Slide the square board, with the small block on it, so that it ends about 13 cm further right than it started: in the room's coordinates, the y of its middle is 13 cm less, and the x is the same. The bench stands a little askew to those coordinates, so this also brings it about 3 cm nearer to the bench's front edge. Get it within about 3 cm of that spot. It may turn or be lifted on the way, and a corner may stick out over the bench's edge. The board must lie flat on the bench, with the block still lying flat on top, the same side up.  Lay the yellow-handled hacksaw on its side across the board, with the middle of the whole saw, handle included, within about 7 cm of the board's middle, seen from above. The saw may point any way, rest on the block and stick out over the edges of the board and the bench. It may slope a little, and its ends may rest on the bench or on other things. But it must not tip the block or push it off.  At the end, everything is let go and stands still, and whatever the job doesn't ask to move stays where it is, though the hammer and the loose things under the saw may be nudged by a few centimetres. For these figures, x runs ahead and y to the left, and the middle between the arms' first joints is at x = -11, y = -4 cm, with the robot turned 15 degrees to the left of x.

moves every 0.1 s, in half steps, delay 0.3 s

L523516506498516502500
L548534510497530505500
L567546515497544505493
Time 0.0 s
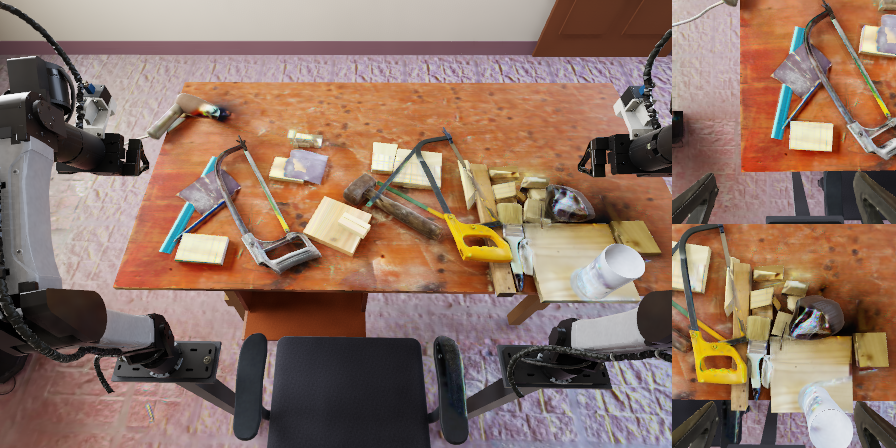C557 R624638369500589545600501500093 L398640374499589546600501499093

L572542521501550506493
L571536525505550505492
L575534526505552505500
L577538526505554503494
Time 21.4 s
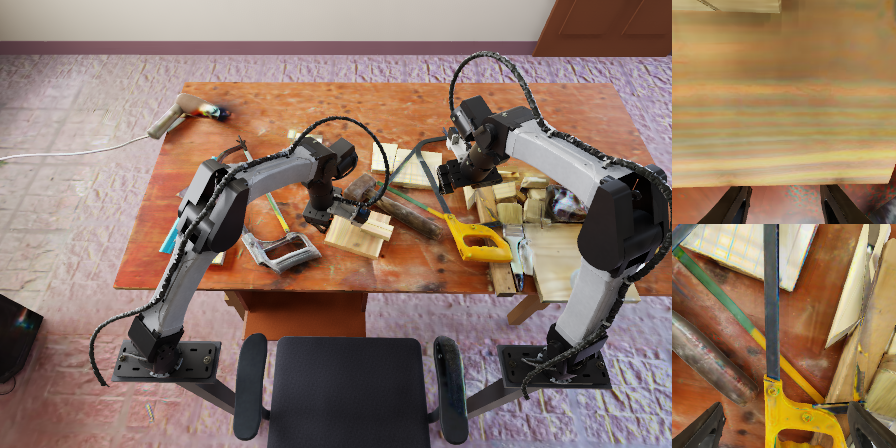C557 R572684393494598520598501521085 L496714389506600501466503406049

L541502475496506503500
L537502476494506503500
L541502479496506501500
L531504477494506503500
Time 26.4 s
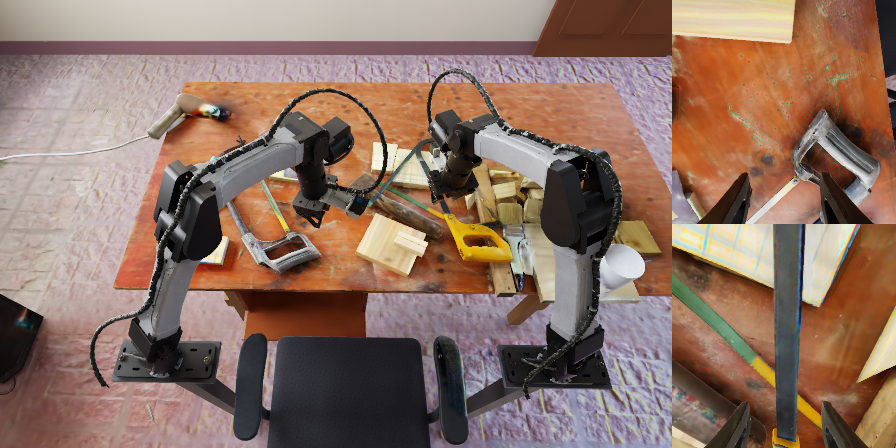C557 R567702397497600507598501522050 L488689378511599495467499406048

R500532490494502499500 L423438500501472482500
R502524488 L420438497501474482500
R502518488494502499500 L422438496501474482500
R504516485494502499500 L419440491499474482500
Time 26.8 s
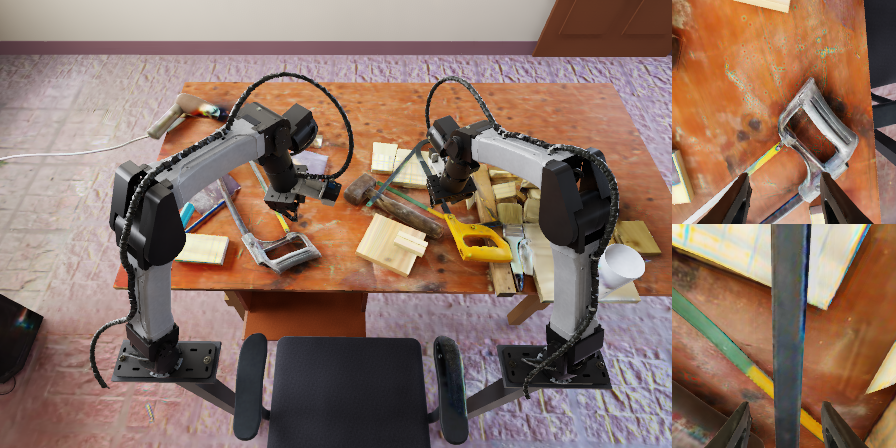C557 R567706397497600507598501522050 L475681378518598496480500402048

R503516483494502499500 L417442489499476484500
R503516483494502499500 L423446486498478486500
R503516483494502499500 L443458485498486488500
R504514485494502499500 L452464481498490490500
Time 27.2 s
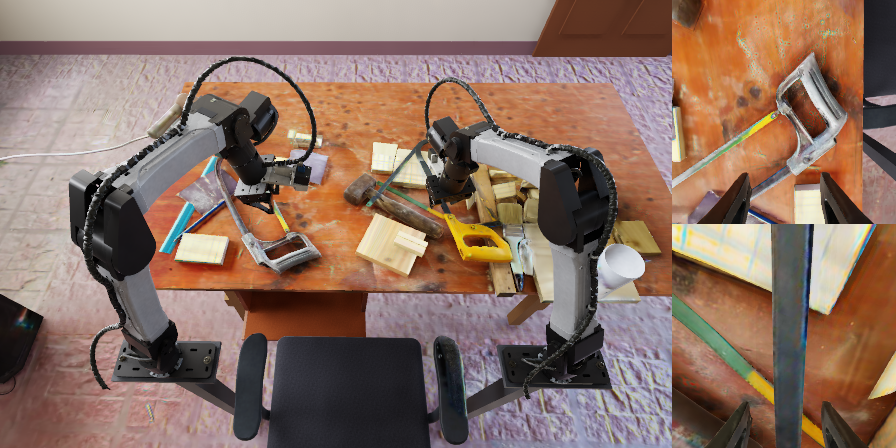C557 R567706397497600507598501522050 L463674379526597500494501400048

R504512485494502499500 L458468480498492490500
R504512485494502499500 L457468483499490492500
R504512485494502499500 L461468484501490492500
R503514483494502499500 L467470485501494492500
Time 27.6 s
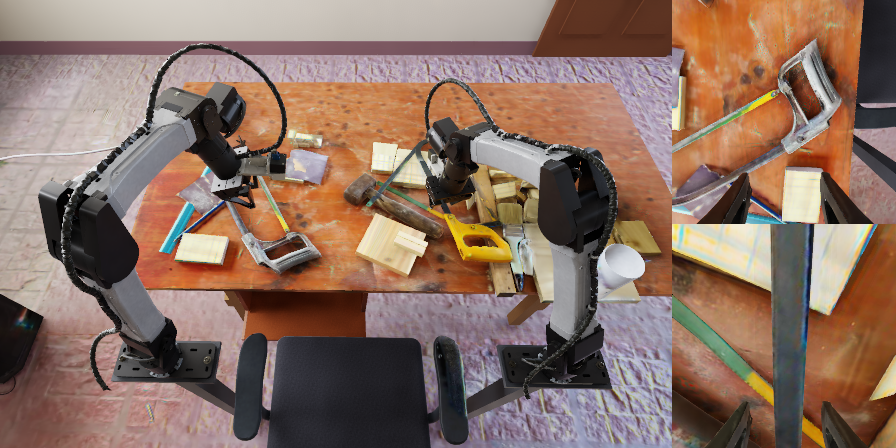C557 R567706397497600507598501522050 L455670379529596500502500400048

R504512485494502499500 L473474484501496494500
R503512483494502499500 L475476486501496494500
R503512483494502499500 L477476485501496494500
R503512483494502499500 L477474485503494493500
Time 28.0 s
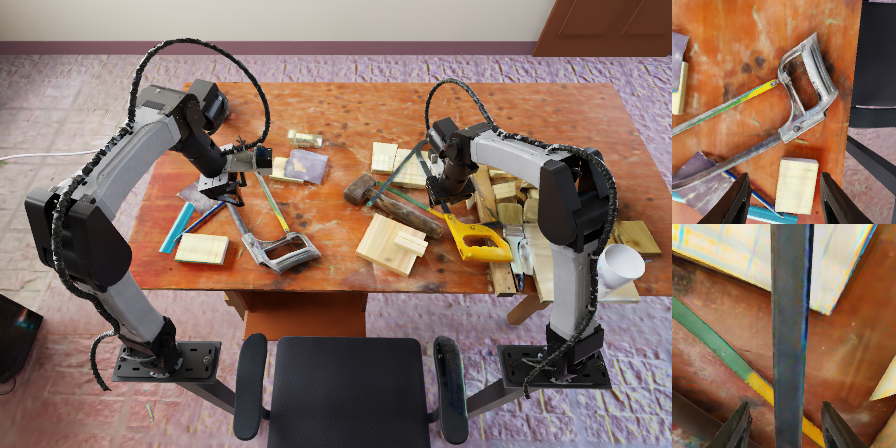C557 R567706397497600507598501521050 L450668378532595500506498400048

R504512485494502499500 L477472485503494493500
R504512485494502499500 L484476486503496495500
R502510488494502499500 L488480486
R502510488 L492482487
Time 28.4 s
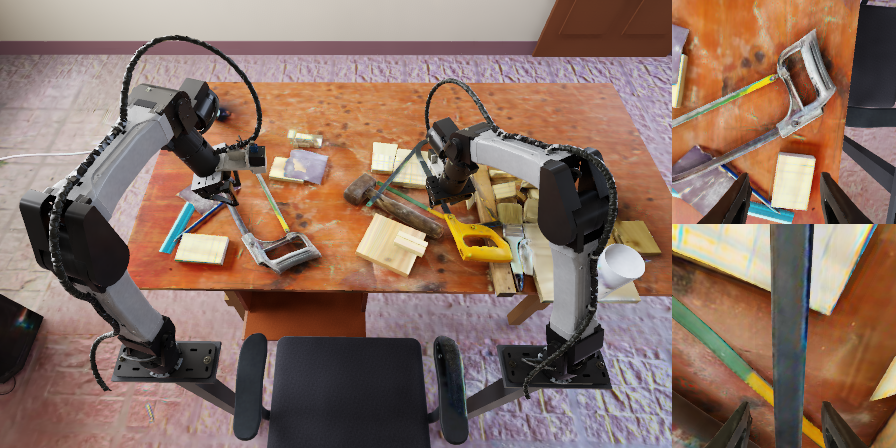C557 R567707397497600507598501521050 L447667378533594501509498400048

R502508488 L492482489
R502508488 L492482489
R502510488 L492482491
R502508488 L492482491503498495500
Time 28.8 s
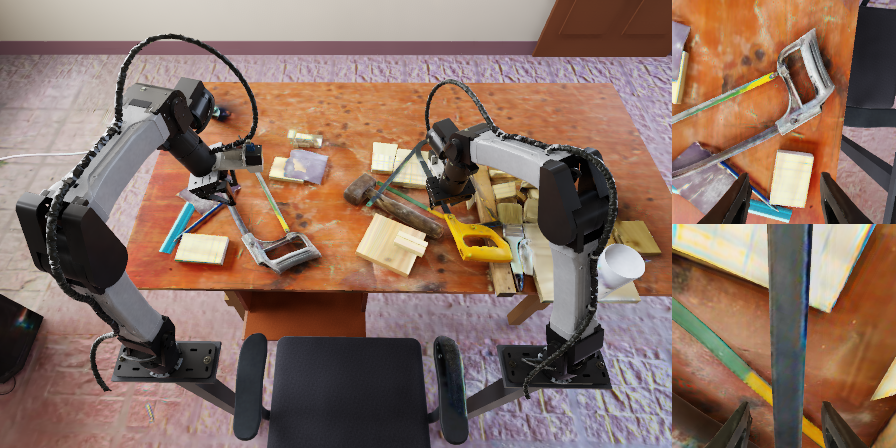C557 R567707396497600507598501521049 L447666378533594500509497400048

R502508488 L492482491503498495500
R502510488 L492482491503498495500
R502510488 L492482491505500495500
R502508488 L492482491
R502508488 L492484491
R502508488 L495490493
R502508488 L495492493
R502508488 L495492493
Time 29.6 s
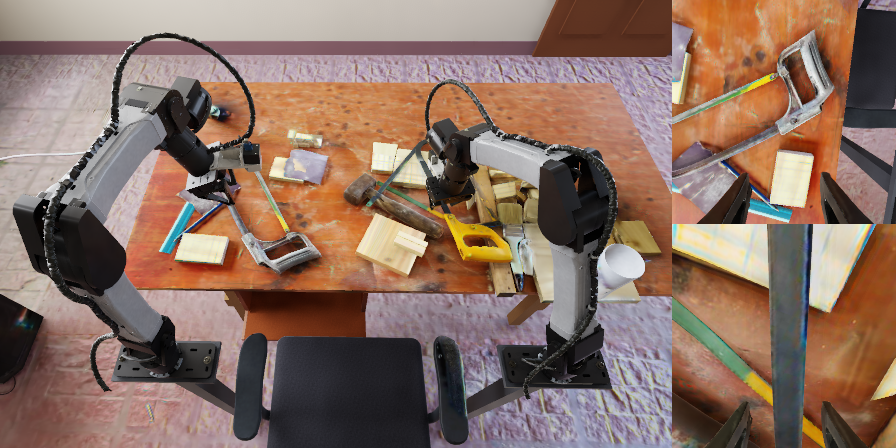C557 R567707396497600507598501521049 L446665378534594501509498400048

R502508488 L495492493
R502508489 L495492493
R503508491 L495492493
R501506496 L497494492
R502504498 L497496494
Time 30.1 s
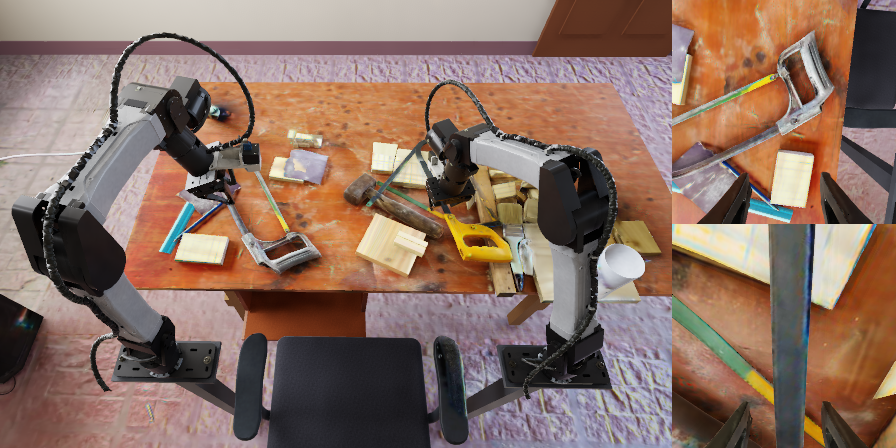C557 R567707395498600506598501520049 L446665377534594502509498400048

hold
hold
hold
R502502498500498500460
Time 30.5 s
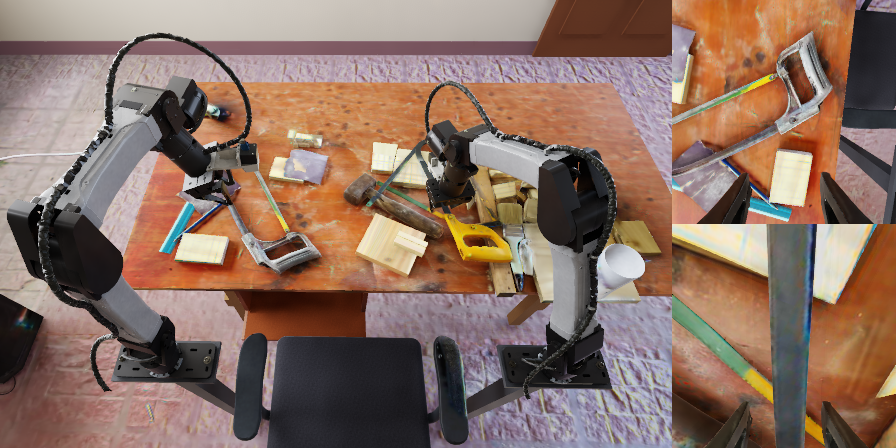C557 R567708395498600505598501520049 L446664377535594502509499400048

R502500500500498500460
R500500500500498500469
R498498502500500502486
R498498502500500502486
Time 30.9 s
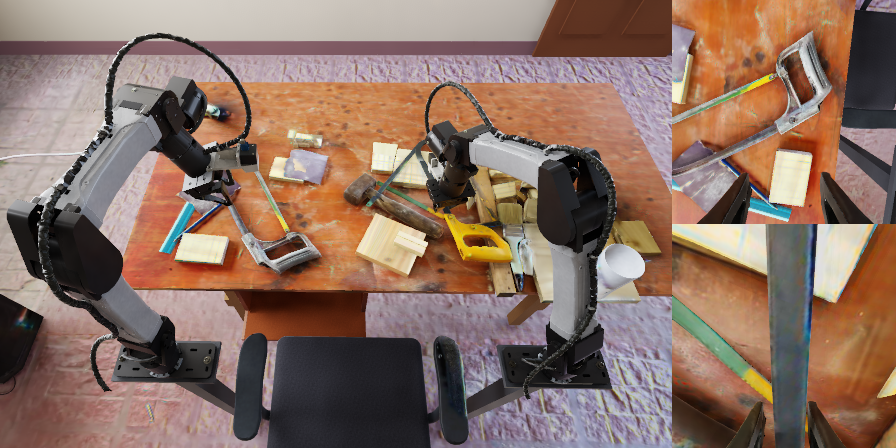C557 R568708395499600504598500520015 L445664377535594502509499400048

R498498502500500502486
R498482502
R498464502
R498466502
R500468502
R501472506
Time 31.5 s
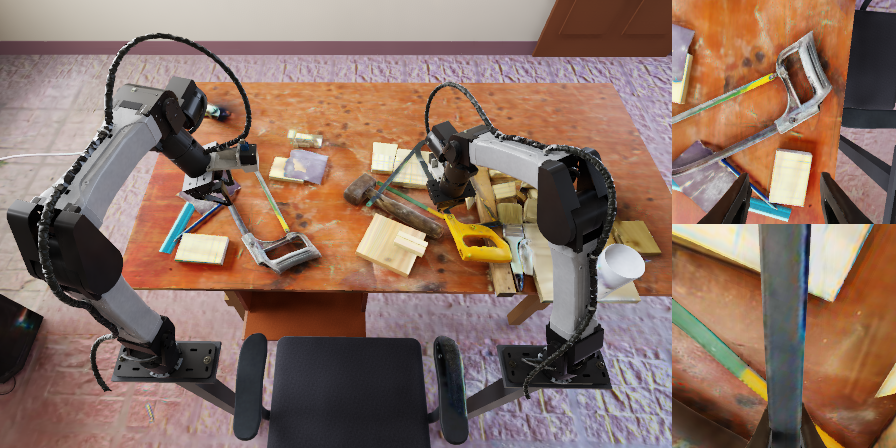C557 R568708395498600504598501520015 L445664376535594502509499400048

R501474506
R501474506
R501474506
R501474506
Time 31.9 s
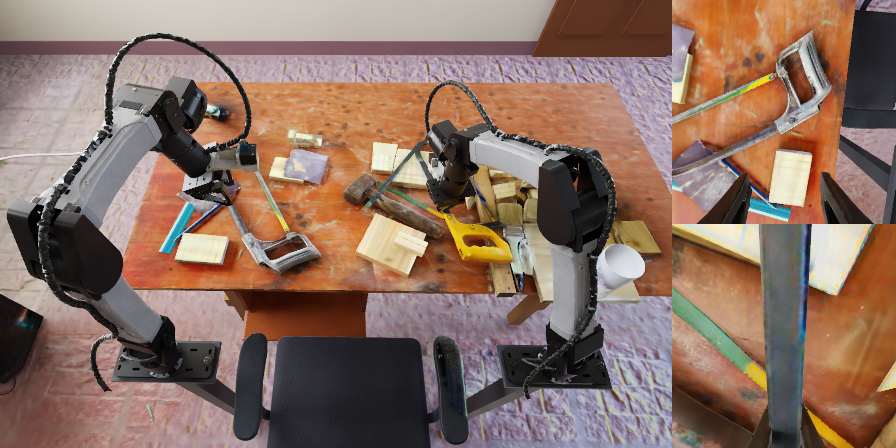C557 R567707394498600503598502520015 L445664376535594502509499400048

R501474506
R501474508
R499478508
R500482510506500501490
R500484512508500501490
R500484512508500501490
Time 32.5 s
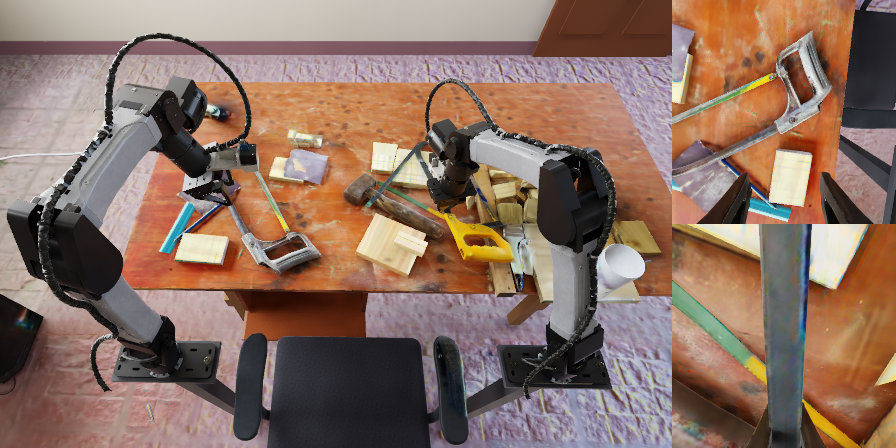C557 R568706393498600501598502520015 L445664376535594502509499400048

R500484512508500501490
R500484512508500501490
R500484512508498501490
R500484512508500501490
R500484512508500501490
R500484512508500501490
R500484512508500501490
R500454512510494500490
R498424512512488502490
R495396509515480504490
R491382508519476505490
R490408502517466503490
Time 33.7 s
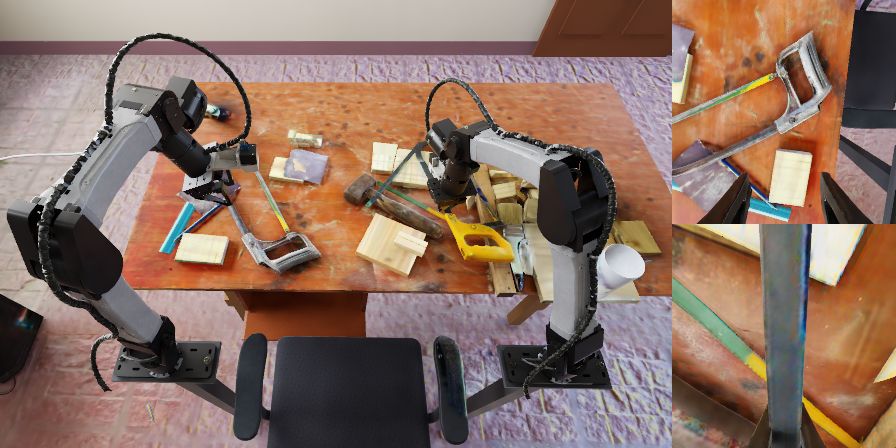C557 R568704393498600500598501521015 L445664376535594502509499400048

R489444494510456500490
R489476492506448497490
R487490494504442497490
R485490496504440499490
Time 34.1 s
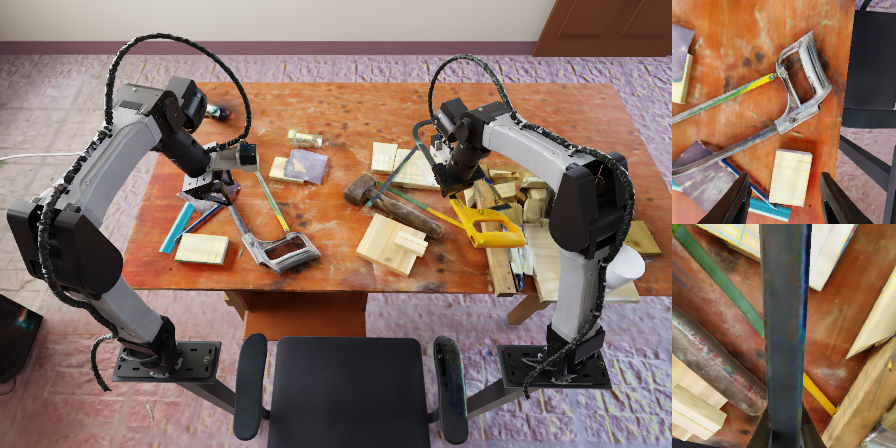C557 R567689394495600507594502533015 L445664376535594502509499400048

R484488501504440501490
R480488499505440503490
R478488500507438505490
R476488500507438505490
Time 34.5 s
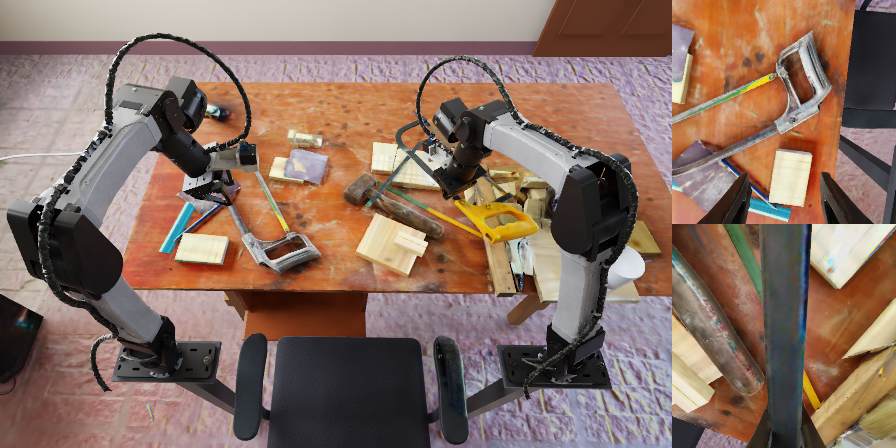C557 R566689391497600504583501556015 L445664376535594502509499400048

R475488498507438505490
R475490496505438505490
R475490494505438507490
R474490492505438507490
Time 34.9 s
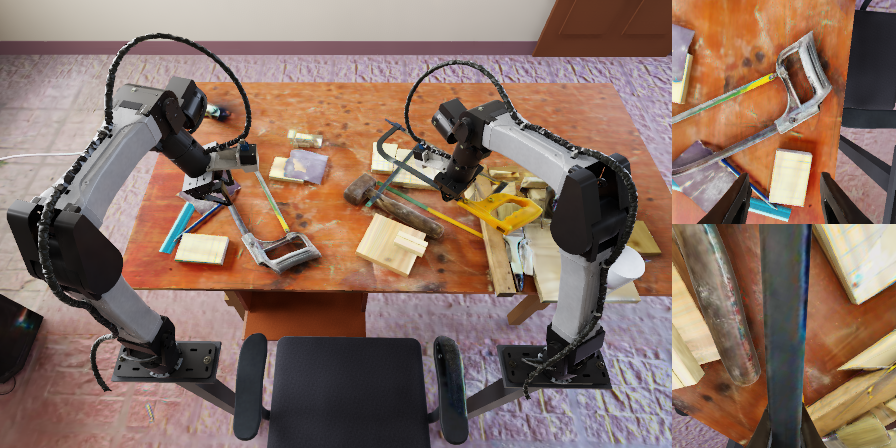C557 R565689390496600503564500577015 L445664376535594502509499400048

R472492490503438508490
R472492488503438508490
R471494486503438508490
R474494488501438508490
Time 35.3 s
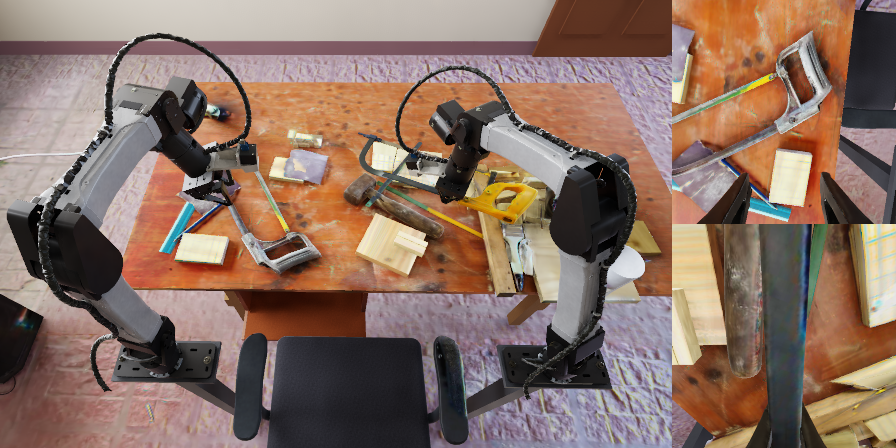C557 R563689389496600501541500591015 L445664376535594502509499400048

R474496488501440508490
R475498486499440508490
R473500486499440508490
R471500484499438508490
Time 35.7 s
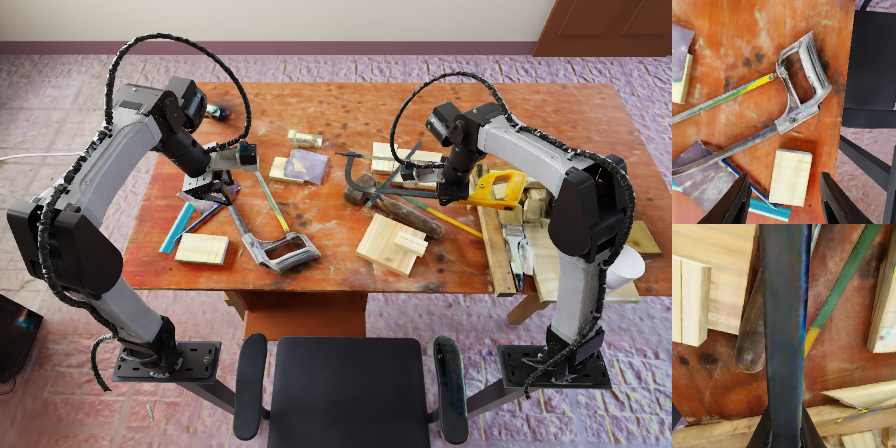C557 R561689387497600500511501599015 L445664376535594502509499400048

R471502484499438508490
R471504484497438509490
R473506484497438509490
R475510482495438507490
